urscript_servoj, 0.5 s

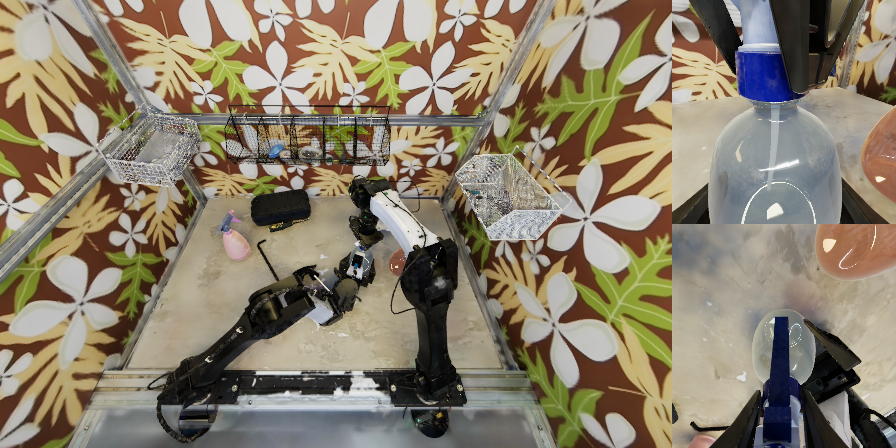R joints 20 123 117 -84 -1 84, 390 -151 140, -1 2 -100, -90 -44 0, 33. L joints -60 148 79 69 -40 0, 388 -152 50, 93 -36 -2, -36 -93 -2, 82. Camera -48 -54 797, 62 -1 -78, 0 -100 1
servoj([0.3527, 2.1447, 2.0495, -1.4589, -0.0132, 1.4694]) # right
rq_move(166) # right
servoj([-1.0479, 2.5899, 1.3773, 1.1987, -0.7013, -0.0007]) # left
rq_move(34) # left

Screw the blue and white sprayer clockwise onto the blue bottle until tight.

servoj([0.3495, 2.0067, 2.0532, -1.4448, -0.0018, 1.2634]) # right
rq_move(142) # right
servoj([-1.0479, 2.5899, 1.3773, 1.2047, -0.7100, -0.0007]) # left
rq_move(59) # left
